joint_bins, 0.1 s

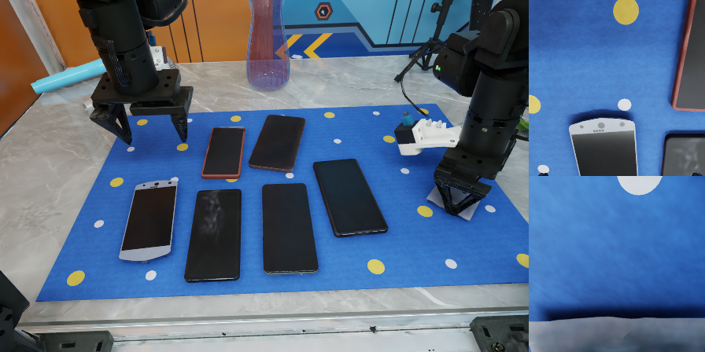R joints 9 91 48 -52 4 -37, 222 -280 19, -7 -8 -99, 73 -68 0, 80. L joints -24 95 73 -65 -2 -24, 285 186 105, 8 0 -100, 0 -100 0, 81. Camera -108 26 392, 72 0 -70, -3 -100 -3

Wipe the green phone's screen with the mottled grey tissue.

128 128 128 128 128 128 189 128 128 128 128 128 128 218
